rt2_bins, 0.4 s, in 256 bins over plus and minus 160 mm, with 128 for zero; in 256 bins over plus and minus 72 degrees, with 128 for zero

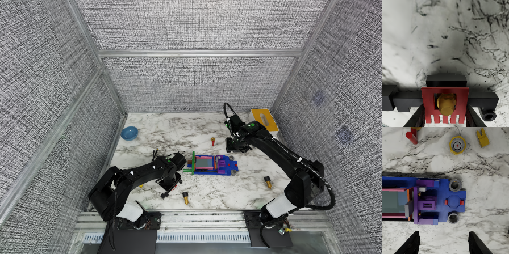R 302 -166 181, 26 0 -96, 0 -100 0, 53. L 165 162 34, 0 -1 -100, 77 -64 0, 42. Camera -138 52 897, 64 0 -77, 0 -100 -1

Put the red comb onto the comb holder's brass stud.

0 128 128 128 128 128 128 110 128 127 126 128 128 128 149
